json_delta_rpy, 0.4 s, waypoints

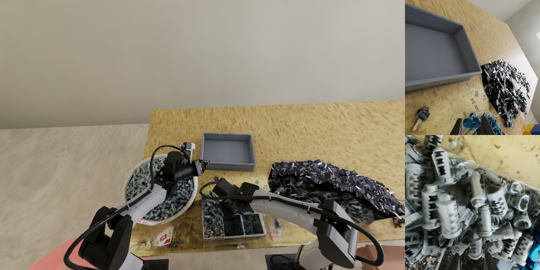R 222 -56 85, 22 10 -97, 39 -92 -1, 21. L 384 33 202, 52 -79 -33, -42 -57 71, 16. Camera -59 49 896, 66 0 -75, -3 -100 -2

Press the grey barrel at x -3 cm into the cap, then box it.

{"right": {"position": {"x": 5.8, "y": 1.9, "z": -14.5}, "rotation": {"roll": -0.9, "pitch": 0.9, "yaw": -0.3}, "grip": 0.22}, "left": {"position": {"x": 0.1, "y": 0.0, "z": 0.2}, "grip": 0.14}}
